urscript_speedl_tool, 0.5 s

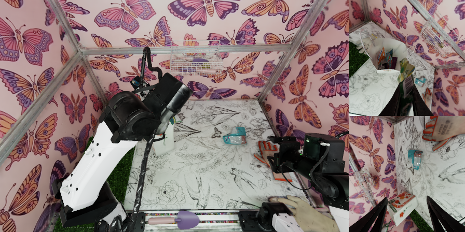R 361 515 263, -6 66 75, 7 75 -66, 78. L -41 362 338, 1 61 79, 80 -49 36, 19. Camera 798, -1 77 64, 100 1 0

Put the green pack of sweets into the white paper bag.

speedl(in_tool([0.003, 0.000, -0.001, -0.01, 0.01, 0.01]), a=5) # right
rq_move(41) # right
speedl(in_tool([0.057, -0.020, 0.097, 0.14, 0.04, 0.14]), a=5) # left
rq_move(218) # left
